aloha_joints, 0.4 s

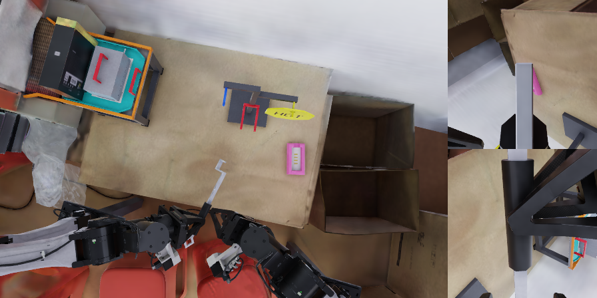R joints 63 88 83 -37 -9 -101, 177 6 272, 19 73 -65, 12 64 76, 40. L joints -67 72 64 -32 4 114, 143 55 239, 24 -71 -66, 15 70 -70, 20. Camera 290 26 1010, 6 2 -100, 28 -96 0
[-1.161, 1.252, 1.110, -0.567, 0.069, 1.996, 0.21, 1.093, 1.529, 1.457, -0.641, -0.156, -1.771, 0.44]

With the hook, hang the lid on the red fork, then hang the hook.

[-1.120, 1.203, 1.011, -0.341, -0.227, 1.776, 0.00, 0.915, 1.579, 1.496, -0.520, -0.434, -1.447, 0.43]
